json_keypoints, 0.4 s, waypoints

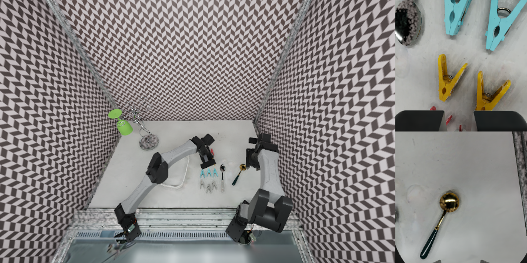R 228 -385 137, 28 -8 -96, -18 -98 3, 49. L 400 -140 22, 9 -34 -94, -25 90 -35, 3. Camera -113 -88 881, 64 2 -77, 0 -100 -2
{"right": {"points": [194.1, -375.6, 251.9, 234.1, -351.7, 136.1, 221.9, -419.1, 138.3]}, "left": {"points": [389.3, -98.6, 134.4, 397.2, -129.4, 18.1, 402.9, -149.8, 26.1]}}

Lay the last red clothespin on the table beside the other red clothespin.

{"right": {"points": [194.0, -375.6, 251.9, 234.0, -351.9, 136.2, 221.9, -418.9, 138.3]}, "left": {"points": [388.4, -97.4, 131.8, 393.2, -120.1, 12.6, 402.7, -154.3, 25.4]}}
